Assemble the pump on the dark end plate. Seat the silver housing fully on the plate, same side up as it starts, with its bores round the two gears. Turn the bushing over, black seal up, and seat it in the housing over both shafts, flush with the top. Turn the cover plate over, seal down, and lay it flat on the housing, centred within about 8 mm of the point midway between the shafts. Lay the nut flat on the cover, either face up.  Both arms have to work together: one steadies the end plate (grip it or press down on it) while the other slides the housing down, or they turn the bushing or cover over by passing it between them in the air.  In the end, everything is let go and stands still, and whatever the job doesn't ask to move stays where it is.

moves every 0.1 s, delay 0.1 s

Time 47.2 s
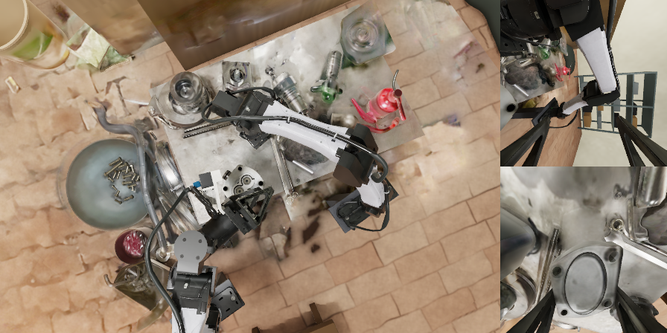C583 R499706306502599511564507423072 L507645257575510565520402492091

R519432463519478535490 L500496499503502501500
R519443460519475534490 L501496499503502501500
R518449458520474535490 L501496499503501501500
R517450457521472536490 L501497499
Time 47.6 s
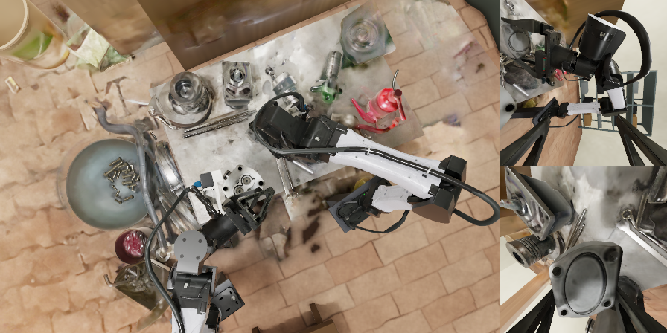C583 R505681296453584529562554444072 L507644257576509565520402491091

R516451455521471536490 L500497500
R515452454521471537490
R514454452521470537490
R515455449521469537490
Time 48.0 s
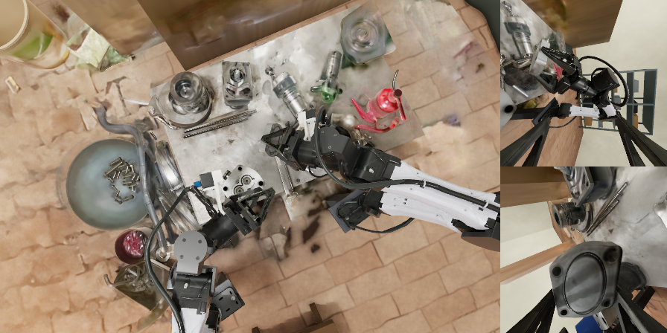C583 R510668284418550528543586474072 L507644257576509565521403489091

R516455445520469536490
R517456442519468536490
R516460441516469533490
R516466441514470529490
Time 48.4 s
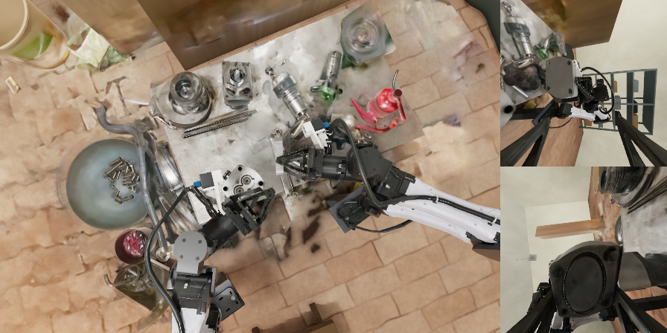C583 R514654270401507508508600501072 L507644257576509565521403489091

R513477452509476520490
R511484463505482514490
R508489474503488508490
R507490483502492506490
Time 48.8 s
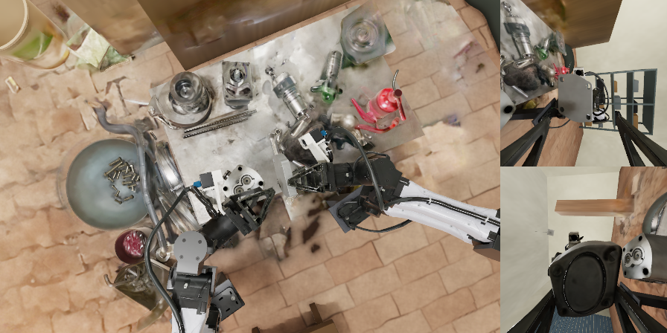C583 R517649259402488487487599509072 L507644257576509565521403489091

R506491488502495505490
R506490490502496505490
R506490491502497505490
R506490492502498505490
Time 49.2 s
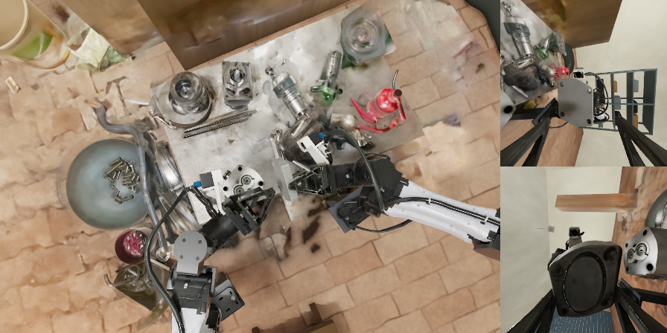C583 R517649257402487484486599509072 L507644257576509565521403489091

R505491493501498505490
R504493495501499503490
R502497498
hold
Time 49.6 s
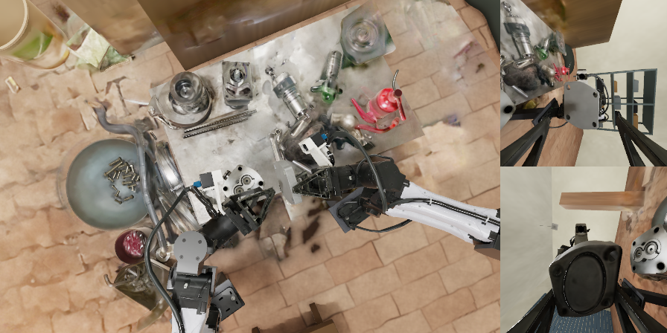C583 R519646255403483482481598510072 L507644257576509565521403489091

hold
hold
hold
hold
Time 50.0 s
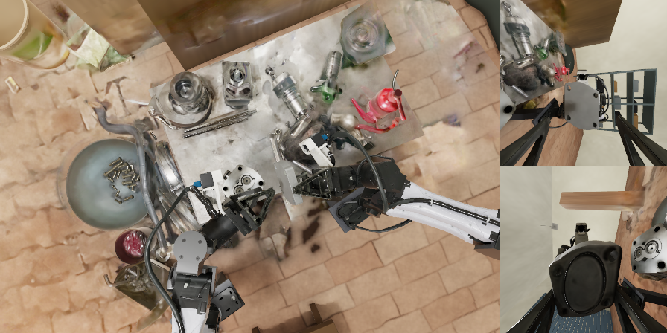C583 R519646255403483482481598510072 L507644257576509565521403489091

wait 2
L502500501
L504501503
L511503509501499500500
L518505514
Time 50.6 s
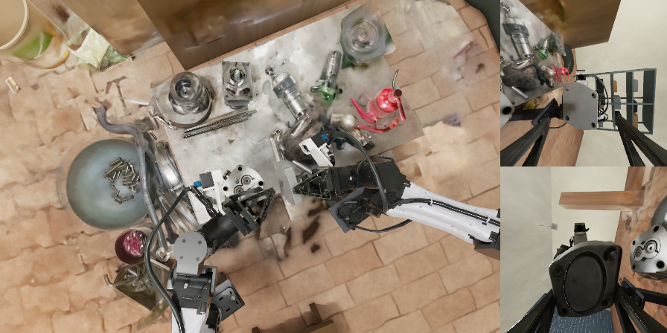C583 R519646255403484482482598510072 L507643257576508565520403488091

L522510519498498500500
L521513522497497500500
L517511519498497500500
L513510517497497500500
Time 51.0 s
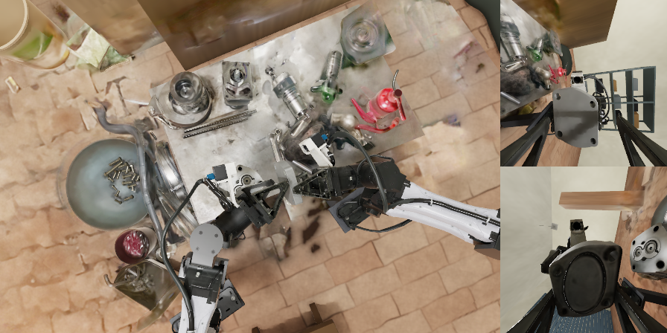C583 R519646255403484482482598510072 L514643261576506564520403485091

L508509512497498500500
L506508509
R500499498 L507508505
R500499497 L507509503497501500500
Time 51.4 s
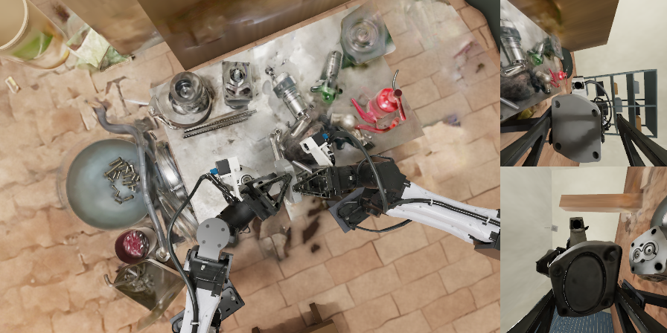C583 R519646256403484484482598509072 L515643265574506567521403485091

R500499497 L507509502497501500500
R500499497 L507509502497501500500
R500499497 L507509502497501500500
R500499497 L507509501497502500500
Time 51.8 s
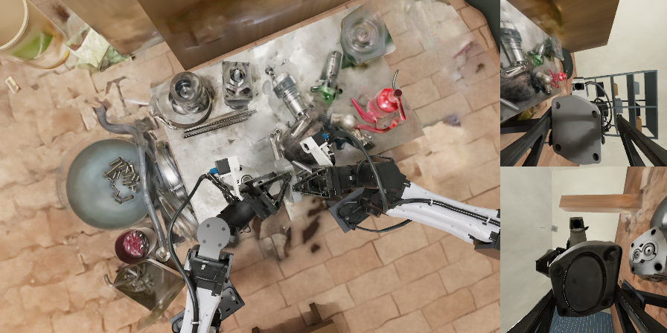C583 R519646256403484485482598509072 L515643265573506568521403485091

R500499496 L507508500497502500500
R500498496501497501490 L507507498498503500500
R501499495501497501490 L507507498498503500500
R501499495501497501490 L507507497498503500500
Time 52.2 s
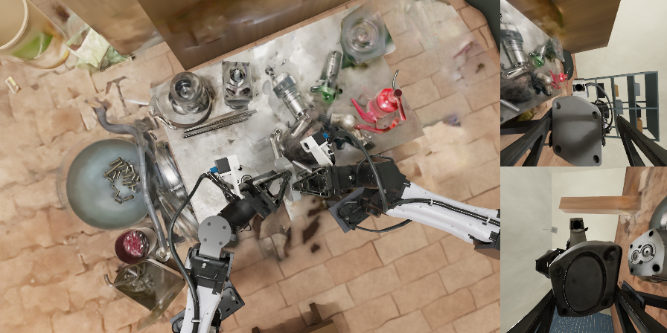C583 R518646257402484486482598509072 L515644266572506569522403486091

R501499494501496501490 L507507497498503500500
R501499494501496501490 L507507497498503500500
R501499494501496501490 L507507497498503500500
R500499494501496501490 L507508497497503500500
R500500494501496500490 L507507496497503500500
R501500494501496500490 L505507495497503500500
R501499494501496501490 L503507493498504500500
R501499494501496501490 L497506486498504500500
R501500494501496500490 L490506480498504500500
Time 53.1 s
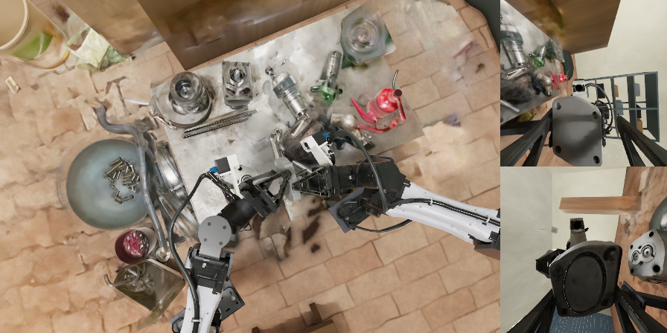C583 R518646257402483486482598510072 L515643266572506569522403486091

R501501495501497500490 L483506474497504500500
L477507473497502501500
R499500506499503500490 L477504478
R498500509499505500490 L481503483
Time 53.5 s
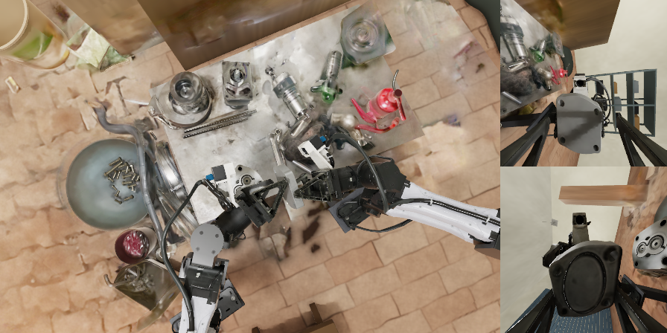C583 R519646253404484477481598510072 L513644261575507566521403487091

R498500509499505500490 L487506489
R499500508499505500490 L489509492
R499500507499504500490 L490509494
R499500505499503500490 L489508495
